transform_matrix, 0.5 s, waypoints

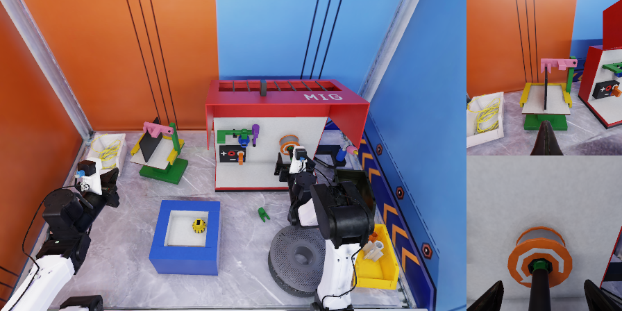R 493 -272 144, 100 -1 1, -1 -100 0, 84. L 338 268 257, 96 -26 -8, -26 -97 -1, 0. Camera -127 -58 873, 65 -1 -76, -1 -100 0
right matrix: -0.005 -0.010 1.000 0.493 -0.004 -1.000 -0.010 -0.272 1.000 -0.004 0.005 0.144; gripper: 0.084
left matrix: 0.076 -0.259 0.963 0.338 -0.026 -0.966 -0.258 0.268 0.997 -0.005 -0.080 0.257; gripper: 0.000

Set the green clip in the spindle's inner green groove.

right matrix: 0.062 -0.010 0.998 0.416 0.020 -1.000 -0.012 -0.270 0.998 0.021 -0.062 0.142
